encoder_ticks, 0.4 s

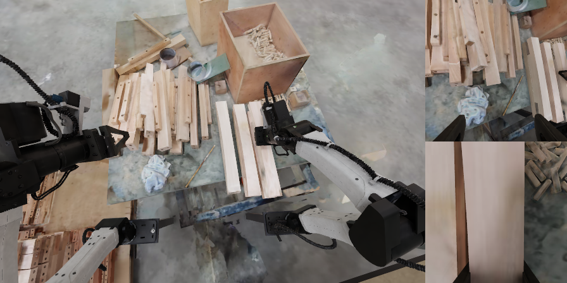R joints 19 85 56 -38 6 14, 320 -211 92, 39 3 -92, 5 -100 -1, 40. L joints 0 62 82 -74 20 -11, 242 243 310, 56 -35 -75, -6 -92 39, 70. Camera 57 12 735, 36 -4 -93, -5 -100 2
2262,3021,2679,1618,2112,2212,40,2049,2750,2981,1211,2279,1928,70

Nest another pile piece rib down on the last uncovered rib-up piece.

2242,3050,2633,1700,2108,2195,0,2051,2751,2973,1185,2280,1929,71
